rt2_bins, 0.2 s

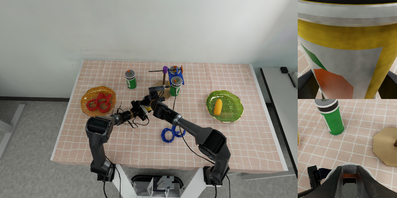R 389 69 198, 69 27 -67, 27 -96 -12, 16. L 387 85 66, 58 -68 -45, -80 -57 -16, 67. Camera -91 41 1034, 49 3 -87, 3 -100 -1

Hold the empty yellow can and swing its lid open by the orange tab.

0 129 127 128 128 128 127 232 128 128 128 128 128 128 190
